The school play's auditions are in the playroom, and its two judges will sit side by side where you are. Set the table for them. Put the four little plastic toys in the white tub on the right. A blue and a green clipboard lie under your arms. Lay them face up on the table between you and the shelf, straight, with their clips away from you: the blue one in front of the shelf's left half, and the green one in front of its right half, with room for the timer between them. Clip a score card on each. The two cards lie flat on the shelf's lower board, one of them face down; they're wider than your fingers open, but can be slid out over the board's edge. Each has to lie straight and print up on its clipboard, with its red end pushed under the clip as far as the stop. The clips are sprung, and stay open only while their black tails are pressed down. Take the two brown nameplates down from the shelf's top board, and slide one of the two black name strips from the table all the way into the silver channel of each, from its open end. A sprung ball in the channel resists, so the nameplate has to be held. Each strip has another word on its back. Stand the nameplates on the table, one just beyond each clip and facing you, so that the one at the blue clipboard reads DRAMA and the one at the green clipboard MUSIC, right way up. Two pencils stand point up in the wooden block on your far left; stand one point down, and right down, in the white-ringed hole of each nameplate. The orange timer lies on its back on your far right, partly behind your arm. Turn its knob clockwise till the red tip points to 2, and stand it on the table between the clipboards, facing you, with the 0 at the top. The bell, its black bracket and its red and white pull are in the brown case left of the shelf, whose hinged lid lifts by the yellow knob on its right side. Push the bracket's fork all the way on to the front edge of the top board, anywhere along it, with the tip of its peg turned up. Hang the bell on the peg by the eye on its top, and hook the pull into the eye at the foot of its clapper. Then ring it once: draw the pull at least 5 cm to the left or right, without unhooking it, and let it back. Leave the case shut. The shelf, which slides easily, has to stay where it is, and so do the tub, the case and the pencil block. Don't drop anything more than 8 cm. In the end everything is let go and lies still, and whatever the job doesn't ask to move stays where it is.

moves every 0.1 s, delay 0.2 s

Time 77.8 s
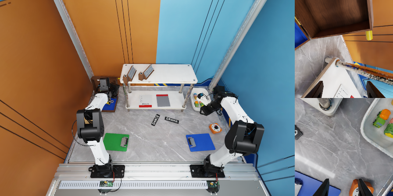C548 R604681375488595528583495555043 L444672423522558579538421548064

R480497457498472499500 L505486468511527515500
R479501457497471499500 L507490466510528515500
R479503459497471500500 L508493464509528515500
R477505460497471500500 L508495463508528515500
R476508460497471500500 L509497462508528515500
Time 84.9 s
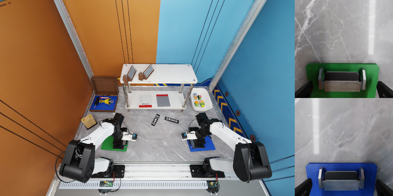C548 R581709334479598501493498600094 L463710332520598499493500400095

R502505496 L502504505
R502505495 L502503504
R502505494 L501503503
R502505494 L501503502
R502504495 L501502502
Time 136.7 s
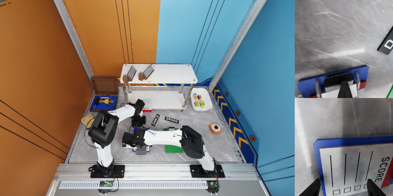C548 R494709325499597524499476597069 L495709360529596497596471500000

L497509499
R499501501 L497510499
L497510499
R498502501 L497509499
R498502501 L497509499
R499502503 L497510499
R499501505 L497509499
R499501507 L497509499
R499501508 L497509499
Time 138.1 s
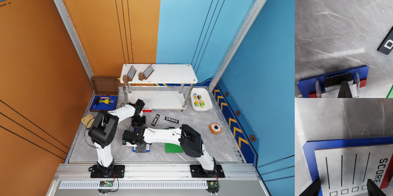C548 R494710328499597523499477597069 L495709360529596497596471500000

R499501504 L497509499
R499501504 L497509499
R499501504 L497509499
R500501504 L497509499
R500500504 L497510499
R501500504 L497510499
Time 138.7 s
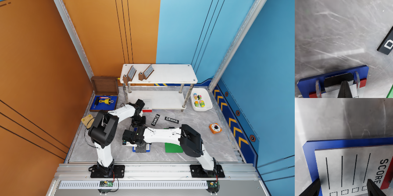C548 R494710328500597523499477597069 L495709360529596498596471500000

R501500503 L497509499
R501500503 L497509499
R501500503 L497509499
R501500503 L497509499
R501500503 L497509499
R501500503 L497509499
R500500503 L497509499
R500500503 L497510499
R500500502 L497510499
L497509498
L497509498
L497509498
R500497492501501500490 L497509498498500501536
R500494483501501500490 L497509498498500501536
R500489478501501500494 L494510497498499502524
R501484474 L486514496497498506500
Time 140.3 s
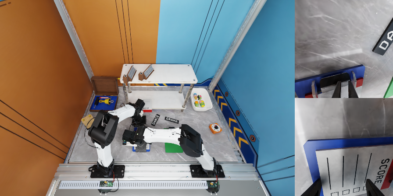C548 R494710328500597524499476597060 L498707361535594499594465498034

R501485477 L486509495497498506500
R500486478496500502500 L485505493496499506500
R499486481495499503500 L485498492497499506500
R499487482495499503500 L486490492497499506500
R499487482495499503500 L486477491497498506500
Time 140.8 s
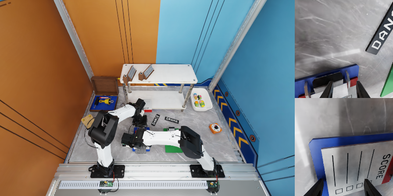C548 R494709327502596528500472596060 L498707361535594499594465498035

R499487482495499503500 L486465490497498506500
R498487483495499503500 L485459496503503507500
R499490486495499502500 L487451505510508504500
R500496492496499501500 L486451511517513504500
R500501497 L484455512520517505500
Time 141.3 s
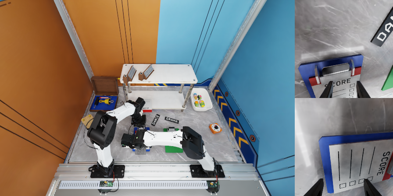C548 R494706323500597526500474597060 L494700359527596496596473498035

R500502499 L482460511521519506500
L482461512522520506500
R500501502 L481462512524521505500
R500501502 L480462511524521505500
R500501502 L478466509524521506500
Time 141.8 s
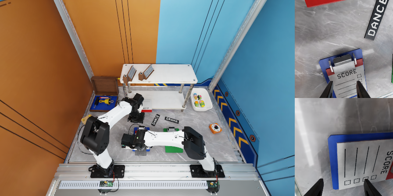C548 R494706322499597523500477597060 L489689361522597511594481473035

L477470508524521506500
R500486501 L478472506524521506500
R500472501 L478472505525521506500
R501464507503499501500 L480471505526521506500
R503463512505498502500 L480471504526521506500
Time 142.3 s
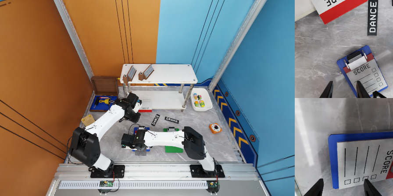C548 R494704322500597523500477597060 L481681361521594528586497448035

R509471525511496503500 L481472504525521506500
R511477538516494505500 L482473503525520506500
R510486537515495504500 L488477504520516504500
R505490541518494506500 L489478501521517504500
R498491543521492508500 L488477499522518504500
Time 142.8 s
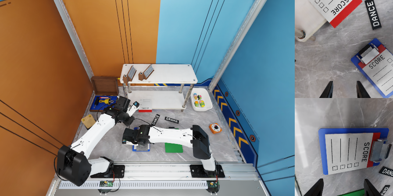C548 R497693329494595532497468595060 L473676359522587545572517432035

R497491546524490510500 L486478494524520504500
R494487549526490512500 L487474492526522504500
R489485550528490514500 L490474491526524504500
R485484550528490515500 L492475490526524505500
R484486549529489515500 L494477488526525505500
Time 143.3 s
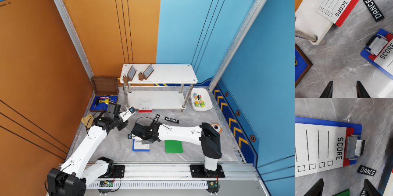C548 R500693341484586548492450586060 L466673355525579556558534426035

R484485549529490515500 L496478485526526505500
R486484550529490516500 L498479482526526505500
R486481551530490517500 L500480480526527506500
R489480552530490518500 L502481477526528506500
R489479550529489518500 L504484475524527506500
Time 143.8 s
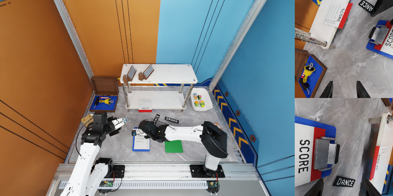C548 R500695357468568566488428568060 L460670349534565568539556427035

R487481538523491515500 L509486479519524505500
R486489531519492512500 L514490485513520503500
R488496524515493510500 L515491491509515501500
R492501521512494508500 L512491494507510499500
R495504518509495506500 L509491495506507499500
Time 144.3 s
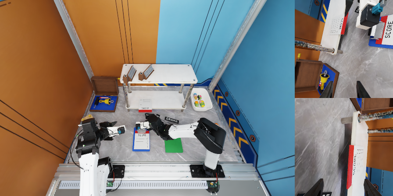C548 R500692373455544578494412546060 L457667343543554572520572434035

R497502513507497505500 L507491496505505499500
R496503509505497504500 L505493497504503499500
R496506507504498504500 L503495499
R497510507502498503500 L501497500
R499512509
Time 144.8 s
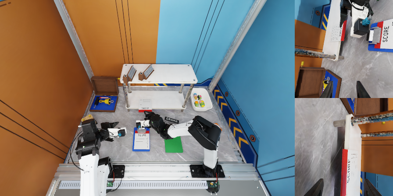C548 R499692378449535578496408539060 L460665341549551571516575436035

R498511509
R497510509502500502500
R496507507502500503500
R496502506503500503500
R496497506503500504500
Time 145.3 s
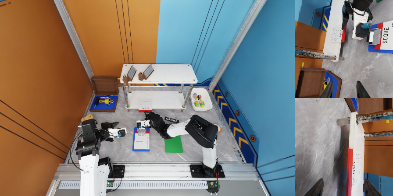C548 R499697380449537578495408540060 L460665341549550571515575436035

R496497506503500504500
R496498506503500504500
R496498505503500503500
R497498505502500503500
R497497503
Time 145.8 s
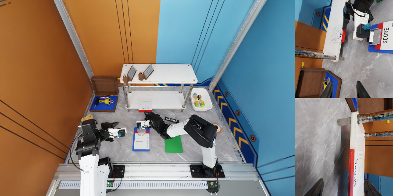C548 R499697380448535578496408539060 L460665341549550571516575436035

R498496502
R499498501
hold
R500502499
R500502500
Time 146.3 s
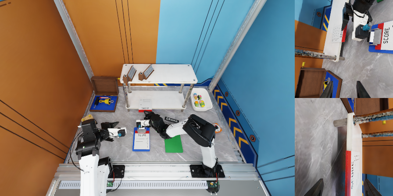C548 R498696381447532579498407537060 L460665341549550571516576436035

R501502500
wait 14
R500501506
R499501514500501500500
R499501520
R498500522
R498500520
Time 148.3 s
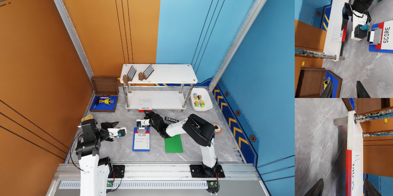C548 R498697385448533579499407538060 L460665341549550572516576436035

R497501518
R497501517
R497502517
R497499514
R497495512
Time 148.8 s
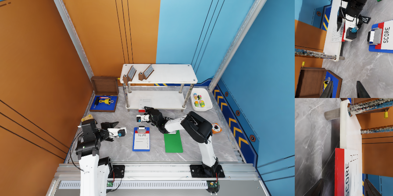C548 R498696393449533579501408538060 L460665341549550572516576436035

R497491507
R497487504
R498485502
R499480502
R499478502
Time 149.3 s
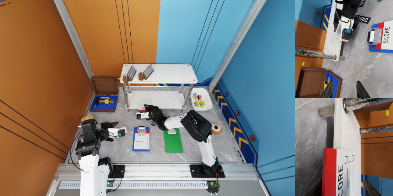C548 R498696396449534579499408539060 L460665341549550572516576436035

R498476502504500500500
R498475502504500501500
R498475502505500502500
R497475501505500502500
R498475501505500502500
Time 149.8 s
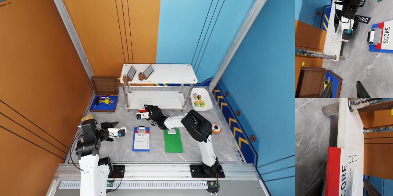C548 R498697396450537578497409542060 L460665341549550572516576436035

R498477501504500502500
R498484502503500501500
R499493501
hold
R501502500
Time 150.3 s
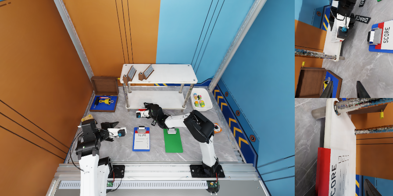C548 R498690397448533579498407538060 L460665341549550572516576436035

R501502500
hold
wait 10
R500501500500500500460
R500501500500500500460
R500502500500500500460
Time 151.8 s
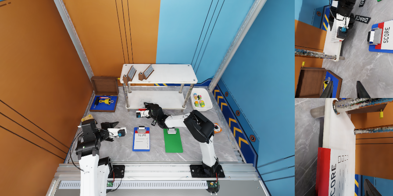C548 R498690397449533579498407538041 L460665341549550572516576437035

R500501500500500500479
R500502500500500500492
R501512497496499498500
R501509498497499499500
R501509498
